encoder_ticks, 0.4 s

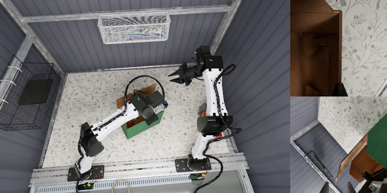R joints -3 110 130 -92 -51 56, 385 -197 331, 25 76 -60, -66 -32 -68, 24. L joints -58 120 119 -76 2 6, 238 -84 163, 10 -22 -97, -90 -43 0, 2. Camera -87 -37 962, 51 -2 -86, -7 -100 -1
2012,3298,3532,1006,1470,2683,24,1388,3408,3407,1187,2069,2120,2

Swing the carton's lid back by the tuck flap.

2012,3298,3532,1005,1471,2679,24,1388,3392,3406,1247,2070,2119,0
